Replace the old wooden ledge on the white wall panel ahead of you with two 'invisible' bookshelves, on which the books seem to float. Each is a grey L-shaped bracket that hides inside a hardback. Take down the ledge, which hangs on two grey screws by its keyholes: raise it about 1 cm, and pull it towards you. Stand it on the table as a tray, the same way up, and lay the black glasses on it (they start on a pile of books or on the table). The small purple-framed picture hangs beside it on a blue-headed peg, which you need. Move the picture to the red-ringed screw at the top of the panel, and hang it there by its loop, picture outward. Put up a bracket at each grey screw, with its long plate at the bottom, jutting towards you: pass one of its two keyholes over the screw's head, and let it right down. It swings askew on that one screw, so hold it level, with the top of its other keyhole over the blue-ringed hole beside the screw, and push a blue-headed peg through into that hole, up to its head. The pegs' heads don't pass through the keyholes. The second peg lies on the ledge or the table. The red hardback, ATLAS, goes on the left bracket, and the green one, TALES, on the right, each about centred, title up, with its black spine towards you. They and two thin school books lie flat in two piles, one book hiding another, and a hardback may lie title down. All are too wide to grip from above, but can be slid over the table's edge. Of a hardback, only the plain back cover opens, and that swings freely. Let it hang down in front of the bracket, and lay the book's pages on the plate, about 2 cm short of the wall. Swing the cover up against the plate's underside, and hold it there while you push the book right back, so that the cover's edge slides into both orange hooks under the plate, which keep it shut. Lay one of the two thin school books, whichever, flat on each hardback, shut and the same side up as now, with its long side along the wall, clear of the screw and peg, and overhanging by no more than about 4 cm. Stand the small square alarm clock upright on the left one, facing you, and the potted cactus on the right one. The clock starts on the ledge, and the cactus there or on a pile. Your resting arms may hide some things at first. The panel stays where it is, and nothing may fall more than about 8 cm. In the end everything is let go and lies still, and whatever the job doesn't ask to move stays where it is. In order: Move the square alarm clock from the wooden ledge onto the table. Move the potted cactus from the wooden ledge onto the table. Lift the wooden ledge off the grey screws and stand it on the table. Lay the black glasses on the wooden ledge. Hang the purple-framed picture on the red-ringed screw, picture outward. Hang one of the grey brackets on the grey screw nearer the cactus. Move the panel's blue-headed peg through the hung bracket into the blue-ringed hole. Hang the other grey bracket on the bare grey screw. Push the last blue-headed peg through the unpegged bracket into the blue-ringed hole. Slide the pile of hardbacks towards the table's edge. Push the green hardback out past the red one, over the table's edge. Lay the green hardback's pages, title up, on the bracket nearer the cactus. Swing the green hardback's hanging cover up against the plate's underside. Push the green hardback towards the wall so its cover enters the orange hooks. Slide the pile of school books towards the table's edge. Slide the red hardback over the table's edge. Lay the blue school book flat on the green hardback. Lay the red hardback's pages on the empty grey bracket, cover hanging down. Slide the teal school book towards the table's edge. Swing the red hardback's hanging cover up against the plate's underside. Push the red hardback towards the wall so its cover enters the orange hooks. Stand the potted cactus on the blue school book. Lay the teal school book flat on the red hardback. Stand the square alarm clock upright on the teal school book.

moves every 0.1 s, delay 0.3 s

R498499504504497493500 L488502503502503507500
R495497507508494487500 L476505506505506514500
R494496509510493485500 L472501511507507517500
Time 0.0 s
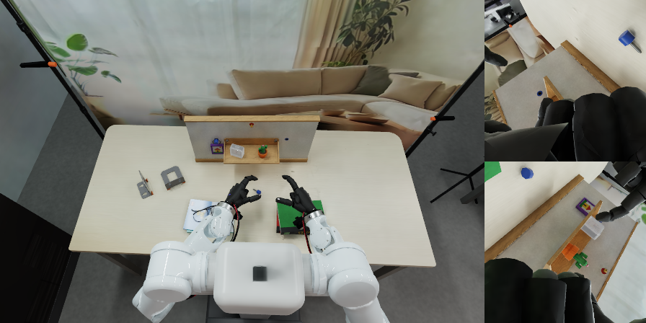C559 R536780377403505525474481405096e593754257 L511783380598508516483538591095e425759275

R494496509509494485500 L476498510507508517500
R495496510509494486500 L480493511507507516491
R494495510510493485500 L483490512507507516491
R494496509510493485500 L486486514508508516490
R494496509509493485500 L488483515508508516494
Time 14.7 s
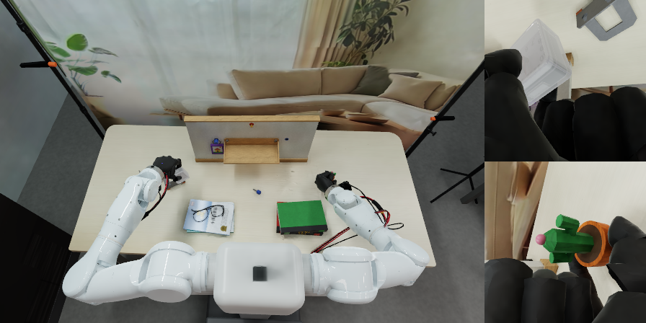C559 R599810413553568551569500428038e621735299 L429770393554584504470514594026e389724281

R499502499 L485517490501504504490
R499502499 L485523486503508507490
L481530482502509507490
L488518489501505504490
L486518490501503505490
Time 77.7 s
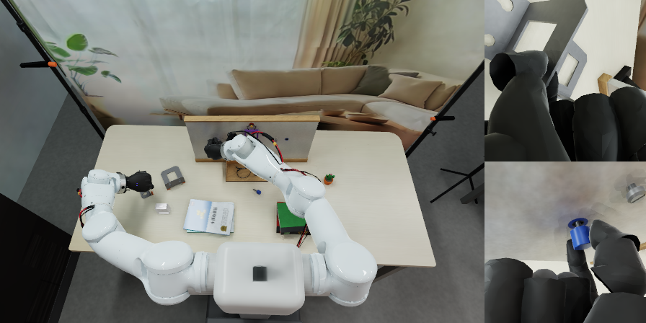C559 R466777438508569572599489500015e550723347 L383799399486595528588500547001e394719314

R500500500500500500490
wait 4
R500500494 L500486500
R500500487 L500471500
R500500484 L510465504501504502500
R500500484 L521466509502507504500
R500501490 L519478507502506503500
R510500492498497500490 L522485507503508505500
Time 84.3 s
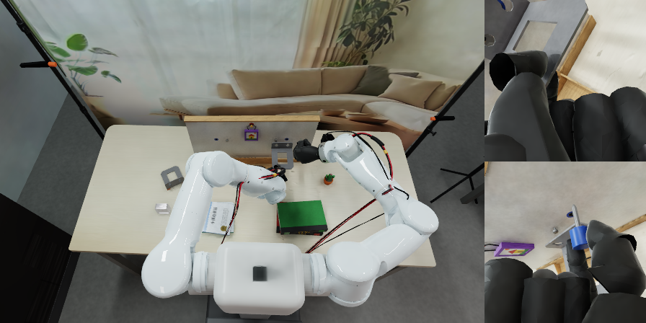C559 R559762423508573567599489500015e622712321 L532779413532501595501600499001e474685352

L499500505
hold
hold
hold
hold
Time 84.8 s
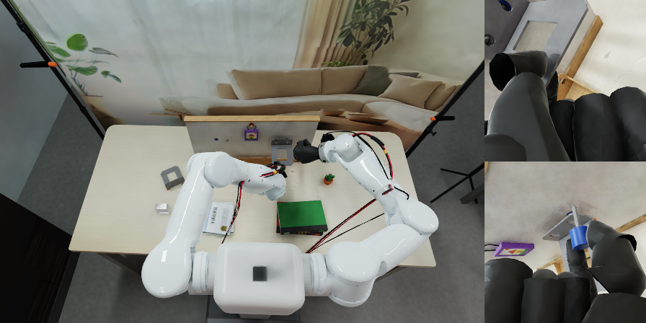C559 R559762423508573567599489500015e622712321 L533779416532500595500600500001e475685351

L498501500
L498501501
hold
L499500501500500501500
L499500503
L500500505
L501499505
L501500504
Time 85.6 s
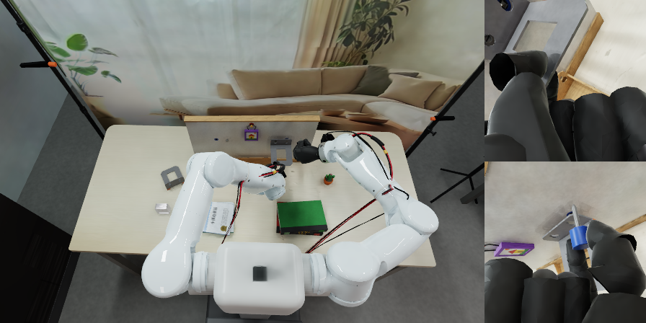C559 R559762423508573567599489500014e622712321 L532779416532501595499600499001e475685351

L500500504
L500500505
L500503503
L500505501
L500506499
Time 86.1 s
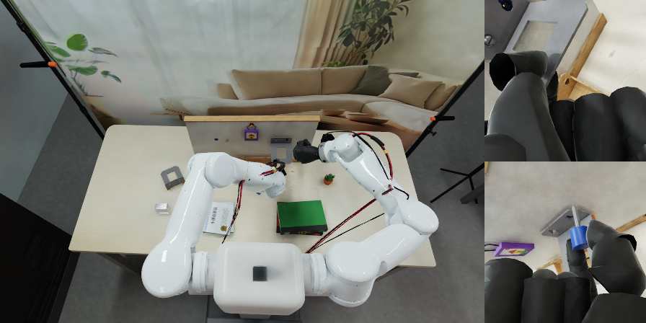C559 R559762423508573567599489500014e622712321 L532779419532501595499600499001e475686351

L501505500
L500506499
L500506499
L500504499
L500502499
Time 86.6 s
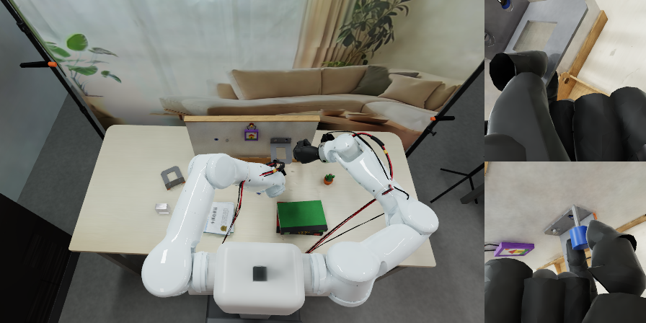C559 R559762423508573567599489500014e622712321 L532781419532501595499600500001e476688352

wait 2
R491510506
R483519512
R484518508
R488515506
R489515507
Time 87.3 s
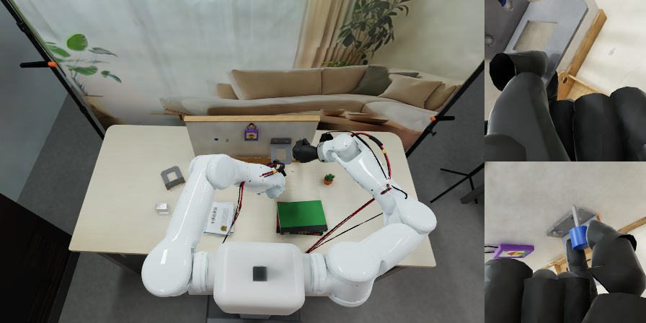C559 R555765426508573568599489500014e620714323 L532782419532501595499600500001e476688352

R489514505
R491512504
R492509503
R493509502
R496506501
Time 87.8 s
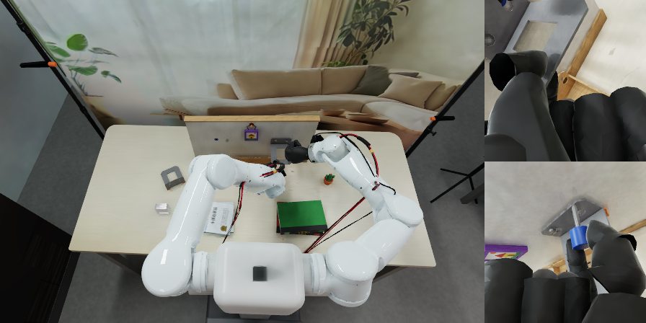C559 R550771429508573568599489500014e615717328 L532782419532501595499600500001e476688352

R496505501
R495506501
R494507501
R495507501
R496505501
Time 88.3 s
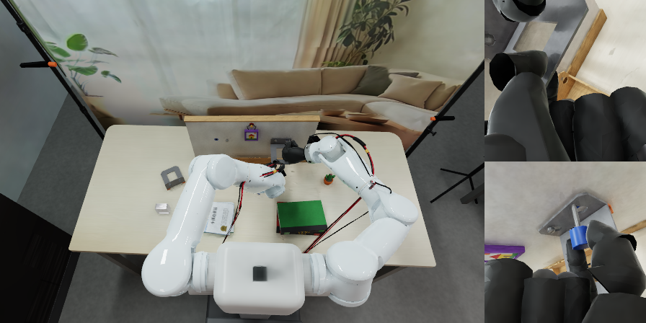C559 R547773430508573568599489500014e613719329 L532782419532501595499600500001e476688352

R498504500
R500502500
hold
hold
hold
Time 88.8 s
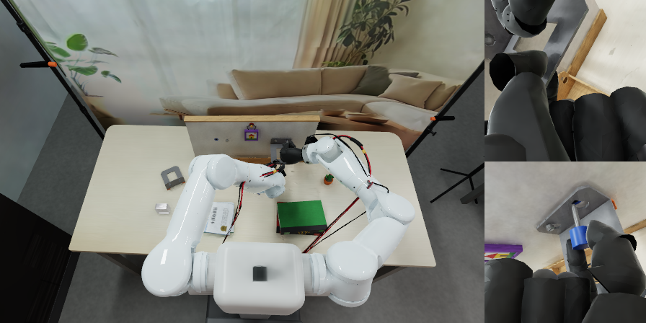C559 R546775430508573568599489500014e612719330 L532782419532501595499600500001e476688352

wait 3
R499501500
R499503501501498500490
R499503501
R501504501501498500490
R500502502
R501501503
R499500504
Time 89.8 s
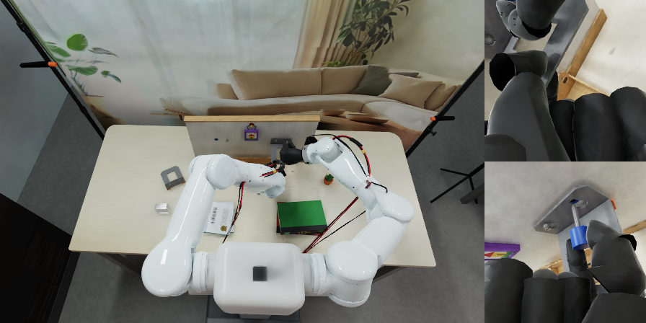C559 R546776430506572569599489503014e611720330 L532782419532501595499600500001e476688352

R500499506
R500498506
R500498505
R500498507
R500499509
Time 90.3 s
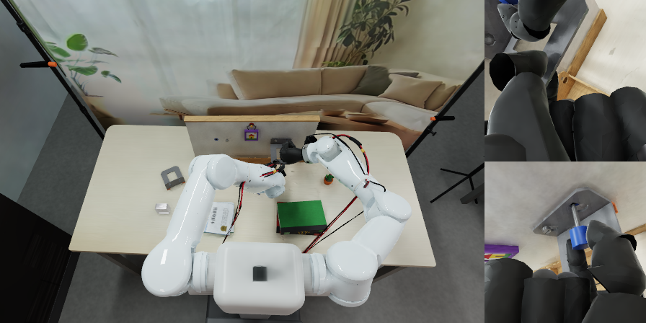C559 R546777432506572569599489503014e610720332 L532782419532501595499600500001e476688352

R500498506
R500498505
R500498507
R500498507
R500498506
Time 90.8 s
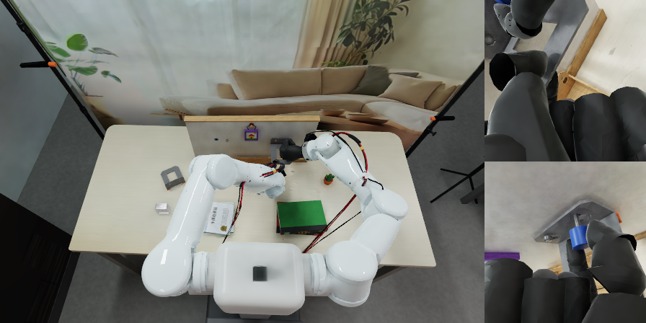C559 R546777435506572569599489503014e608720334 L532782419532501595499600500001e476688352

R500498506
R500498506
R500498505
R500498503
R500498502
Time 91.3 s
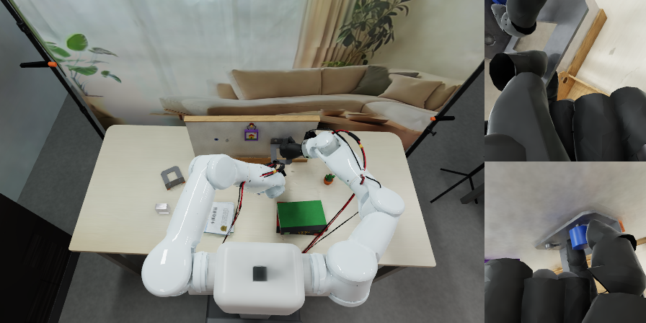C559 R546777438506572569599489503014e606720335 L532782419532501595499600500001e476688352

R500498502
R500498502
R500498502
R500498502
R500498502
R500498501
R500498501
R500498501
R500498501
R500498501
R500498501
R500497501500500500514
R500495501
R500494501501500500505
R500496500
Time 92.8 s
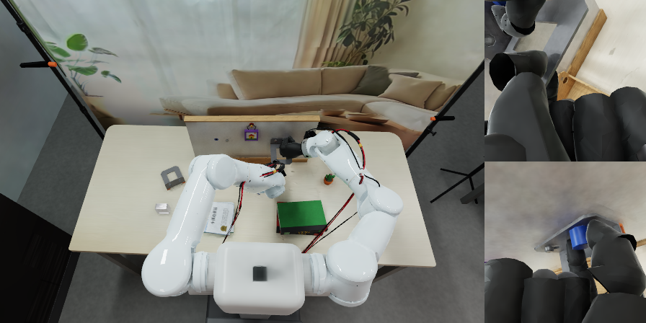C559 R546777438506573568599489503014e605720336 L532782419532501595499600500001e476688352

R500496500500501500510 L501500499500500500514
R500496500499501500510 L502500497500500500509
R501498499499500501505 L502500497500500500512
R501501499 L503496500501500500509
R502503498 L503496500501500500513
